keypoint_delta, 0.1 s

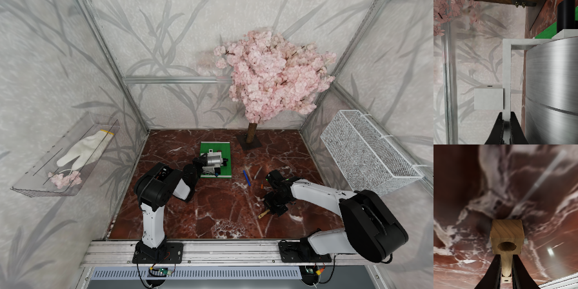R 249 783 224, -20 97 -12, 52 0 -85, 10. L -65 683 489, 35 7 93, 1 100 -9, 8. Camera 797, 0 77 64, 100 0 0

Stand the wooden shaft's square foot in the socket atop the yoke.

R502472499506500491495500509 L500500500500492500500508499
